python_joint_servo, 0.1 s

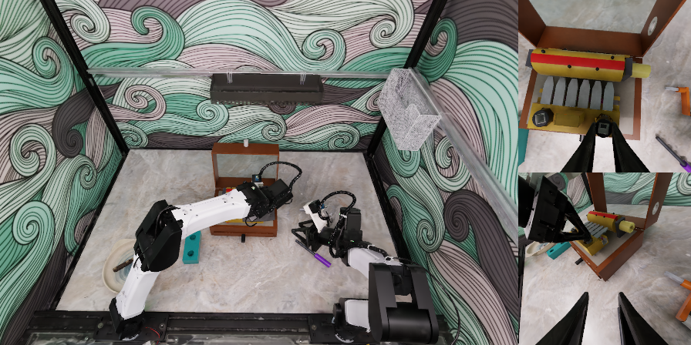R joints -2 73 21 9 -51 -17, 276 -188 105, 49 76 -43, 72 -63 -29, 39. L joints -55 124 106 -55 -29 -56, 334 -50 118, 53 6 -84, 8 -100 -2, 23. Camera -172 -52 900, 66 0 -75, 0 -100 1
right.servo_j([-0.041, 1.276, 0.364, 0.149, -0.897, -0.301])
right.gripper.move(0.039)
left.servo_j([-0.965, 2.161, 1.842, -0.963, -0.502, -0.973])
left.gripper.move(0.023)

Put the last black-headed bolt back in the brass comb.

right.servo_j([-0.057, 1.262, 0.395, 0.066, -0.790, -0.082])
right.gripper.move(0.038)
left.servo_j([-0.964, 2.155, 1.808, -0.925, -0.500, -0.973])
left.gripper.move(0.033)
